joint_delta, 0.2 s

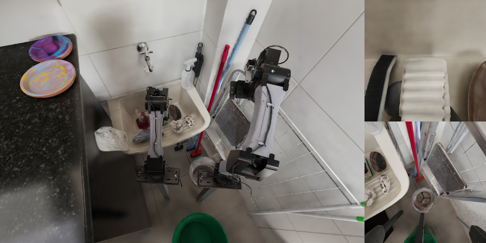R joints -13 76 99 -83 -5 -11, 280 -197 525, 48 -1 -87, -2 -100 0, 92. L joints 3 147 64 32 -10 -18, 477 202 52, 60 20 -77, 37 -93 6, 38. Camera -182 39 1055, 51 1 -86, 6 -100 2

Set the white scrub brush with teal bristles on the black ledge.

L505400448433516506494
